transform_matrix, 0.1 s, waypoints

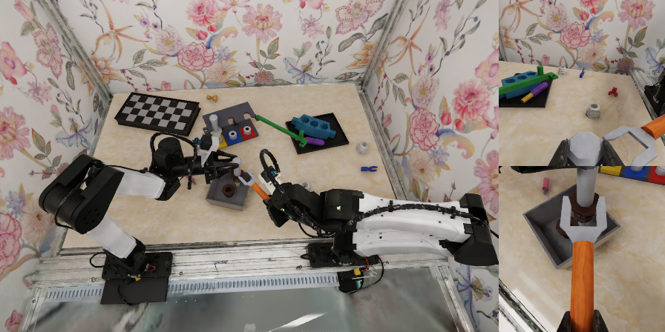R 130 -92 147, 55 48 -68, 61 -79 -7, 16. L 248 2 174, 10 -99 -7, -99 -11 7, 27. Camera -183 -39 834, 53 0 -85, -5 -100 -3
right matrix: 0.571 0.611 0.548 0.130 0.379 -0.788 0.485 -0.092 0.728 -0.069 -0.682 0.147; gripper: 0.016
left matrix: 0.077 -0.992 0.104 0.248 -0.064 -0.109 -0.992 0.002 0.995 0.069 -0.072 0.174; gripper: 0.027

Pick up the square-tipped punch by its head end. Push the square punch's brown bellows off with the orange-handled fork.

right matrix: 0.571 0.612 0.547 0.130 0.381 -0.788 0.483 -0.091 0.727 -0.068 -0.683 0.147; gripper: 0.000
left matrix: -0.007 -0.996 0.090 0.247 -0.023 -0.090 -0.996 0.000 1.000 -0.009 -0.022 0.191; gripper: 0.000
